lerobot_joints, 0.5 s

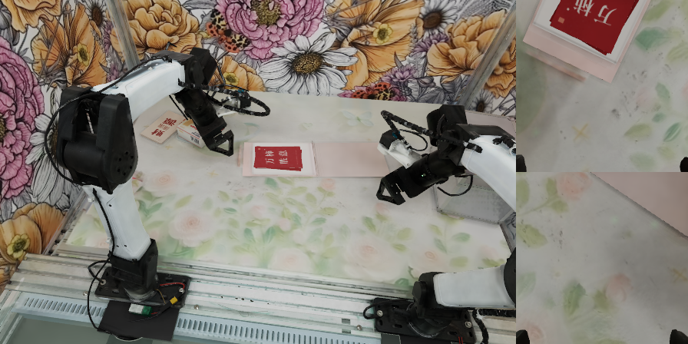R joints 4 71 54 -54 -15 -34, 261 -252 126, 30 27 -91, 64 -77 -1, 95. L joints -12 98 85 -63 17 44, 347 180 152, 16 -32 -93, -85 -52 4, 94. Camera -246 20 723, 65 7 -76, 11 -99 0
{"right_j1.pos": 3.6, "right_j2.pos": 71.1, "right_j3.pos": 53.6, "right_j4.pos": -53.6, "right_j5.pos": -14.8, "right_j6.pos": -34.4, "right_grip.pos": 99, "left_j1.pos": -11.5, "left_j2.pos": 97.7, "left_j3.pos": 84.6, "left_j4.pos": -63.4, "left_j5.pos": 16.6, "left_j6.pos": 44.2, "left_grip.pos": 99}

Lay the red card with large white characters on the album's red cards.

{"right_j1.pos": 3.6, "right_j2.pos": 71.1, "right_j3.pos": 53.6, "right_j4.pos": -53.6, "right_j5.pos": -14.8, "right_j6.pos": -34.4, "right_grip.pos": 100, "left_j1.pos": -6.7, "left_j2.pos": 82.5, "left_j3.pos": 67.9, "left_j4.pos": -57.4, "left_j5.pos": 15.5, "left_j6.pos": 38.4, "left_grip.pos": 100}
